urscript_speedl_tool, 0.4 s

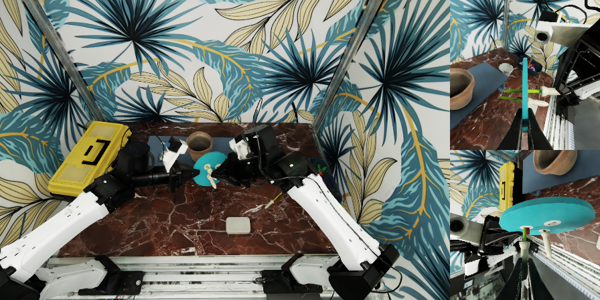R -14 547 342, -78 59 20, 61 79 2, 10. L -79 573 370, 88 33 34, 44 -30 -85, 6. Camera 882, 2 78 62, 100 -2 0

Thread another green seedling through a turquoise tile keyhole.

speedl(in_tool([0.022, -0.002, 0.021, 0.00, 0.00, 0.00]), a=5) # right
rq_move(255) # right
speedl(in_tool([0.000, 0.000, 0.000, 0.00, 0.00, 0.00]), a=5) # left
rq_move(255) # left
